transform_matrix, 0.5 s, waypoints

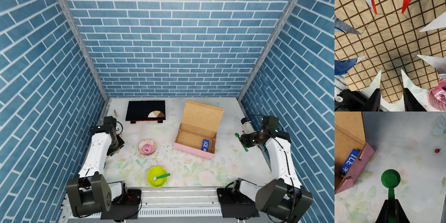R 248 -357 181, 45 12 -88, 25 -97 -1, 11. L 212 354 139, 12 12 -99, 71 -70 0, 34. Camera -135 77 889, 64 -2 -77, -1 -100 1
right matrix: 0.855 0.253 0.453 0.248 0.220 -0.968 0.125 -0.357 0.470 -0.007 -0.883 0.181; gripper: 0.011
left matrix: 0.691 0.714 0.116 0.212 0.703 -0.700 0.123 0.354 0.169 -0.003 -0.986 0.139; gripper: 0.034

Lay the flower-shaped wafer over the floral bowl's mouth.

right matrix: 0.860 0.244 0.449 0.248 0.211 -0.970 0.125 -0.357 0.466 -0.013 -0.885 0.181; gripper: 0.000
left matrix: 0.645 0.754 0.122 0.188 0.738 -0.656 0.154 0.362 0.197 -0.009 -0.980 0.141; gripper: 0.020
